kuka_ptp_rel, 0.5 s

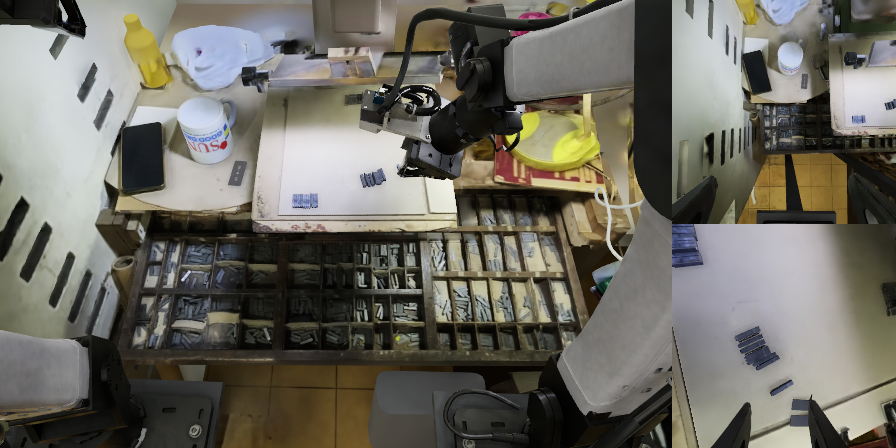R joints 11 103 58 -22 -21 -67, 368 -92 45, 29 44 -85, 95 -18 24, 38. L joints 13 76 98 -85 7 12, 271 275 317, 47 0 -88, 1 -100 0, 92. Camera -88 -20 556, 55 4 -83, 4 -100 -2

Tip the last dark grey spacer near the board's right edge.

R: PTP_REL {A1 9.57, A2 5.83, A3 13.70, A4 -17.72, A5 12.24, A6 -4.39}
R: GRIP(38.1)
